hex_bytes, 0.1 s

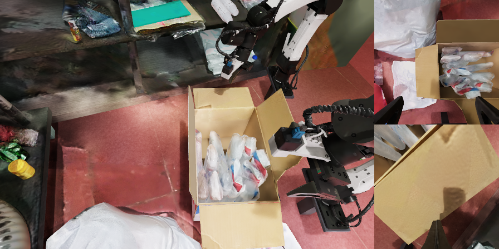R 208 594 653, -19 94 -27, -81 1 59, 0. L 222 398 181, -50 87 1, 1 0 100, 94. Camera 858, 4 81 58, 100 -5 0

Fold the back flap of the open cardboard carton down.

7FE8057F7800800800FFF800800800800800800000
